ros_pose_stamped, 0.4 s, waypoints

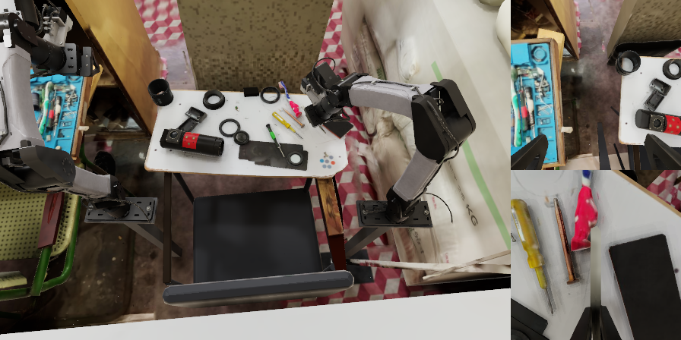R 298 -185 57, 31 16 -94, 50 -87 1, 9. L 274 451 309, 50 0 -87, 0 -100 1, 92. Camera -289 -25 908, 43 3 -90, 2 -100 -2
right_pose: {position: {x: 0.2978, y: -0.1854, z: 0.0567}, orientation: {x: -0.951, y: -0.254, z: -0.171, w: 0.038}}
right_gripper: {position: 0.0089}
left_pose: {position: {x: 0.2739, y: 0.4513, z: 0.3087}, orientation: {x: 0.967, y: 0.002, z: 0.256, w: 0.003}}
left_gripper: {position: 0.0920}

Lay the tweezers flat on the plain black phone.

right_pose: {position: {x: 0.3086, y: -0.2307, z: 0.0768}, orientation: {x: -0.908, y: -0.360, z: -0.202, w: 0.080}}
right_gripper: {position: 0.0000}
left_pose: {position: {x: 0.2739, y: 0.4512, z: 0.3087}, orientation: {x: 0.967, y: 0.002, z: 0.256, w: 0.003}}
